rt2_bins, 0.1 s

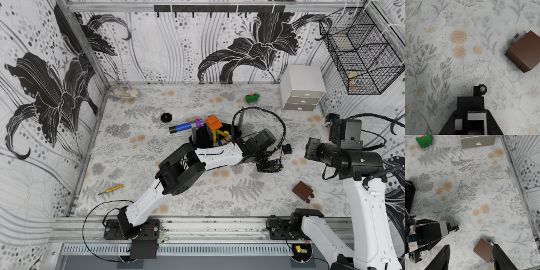R 217 -335 248, 58 -14 -81, -23 -97 0, 50. L 246 -248 60, 3 -70 -71, -100 -5 1, 26. Camera -125 39 903, 52 1 -86, 0 -100 -1

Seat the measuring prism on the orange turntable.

0 128 128 128 128 128 128 115 131 130 134 128 128 129 254
